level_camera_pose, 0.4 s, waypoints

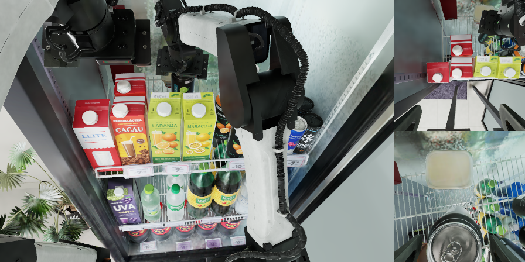R -6 507 600, 4 88 48, 100 -1 -7, 83. L -123 284 360, -4 87 50, 100 -1 9, 94. Camera 654, 5 79 62, 100 -6 0
R499627400504588548600499493083 L469571340496587550600499509094

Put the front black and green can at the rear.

R498619402502585553600502493046
